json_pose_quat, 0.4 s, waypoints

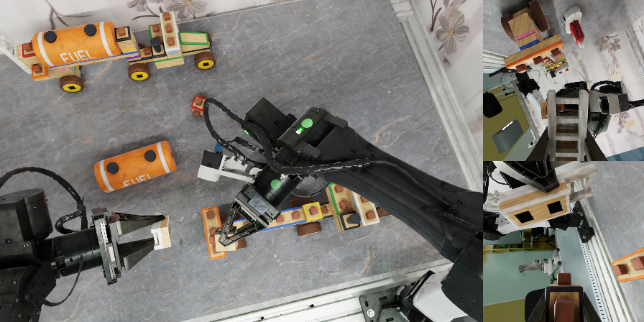R 198 20 202, -54 79 -29, 27 -16 -95, 31. L 230 127 208, 9 -93 -36, 92 -6 39, 31. Camera 162 7 759, 26 -6 -96, -22 -98 0
{"right": {"position": [0.198, 0.020, 0.202], "rotation": [0.580, -0.750, -0.286, 0.136], "gripper": 0.031}, "left": {"position": [0.230, 0.127, 0.208], "rotation": [0.491, 0.672, 0.478, -0.281], "gripper": 0.031}}

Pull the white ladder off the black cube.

{"right": {"position": [0.232, -0.107, 0.188], "rotation": [0.439, -0.861, -0.254, -0.020], "gripper": 0.000}, "left": {"position": [0.234, 0.141, 0.147], "rotation": [0.279, 0.756, 0.559, -0.195], "gripper": 0.000}}
